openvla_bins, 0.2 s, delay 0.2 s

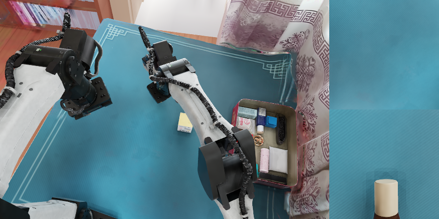R -9 -64 762, -15 9 99, 82 -55 17, 19. L -186 -7 603, 2 29 96, 90 -42 11, 50. Camera 699, 0 -42 -91

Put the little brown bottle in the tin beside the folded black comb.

144 131 117 127 132 138 32 128 128 128 128 128 128 135
